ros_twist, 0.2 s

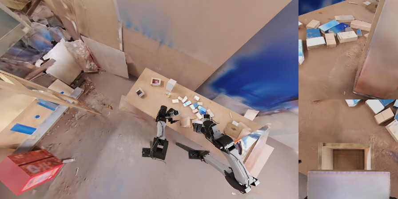R 270 -122 277, 46 2 -89, -6 -100 -6, 77. L 356 10 144, 11 -94 -33, -98 -16 13, 91. Camera 215 279 1058, 31 1 -95, 4 -100 1

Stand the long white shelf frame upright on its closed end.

right_twist: {linear: {x: 0.006, y: 0.008, z: -0.010}, angular: {x: 0.00, y: 0.00, z: 0.00}}
right_gripper: {position: 0.036}
left_twist: {linear: {x: 0.030, y: 0.024, z: 0.019}, angular: {x: 0.08, y: 0.03, z: 0.15}}
left_gripper: {position: 0.092}
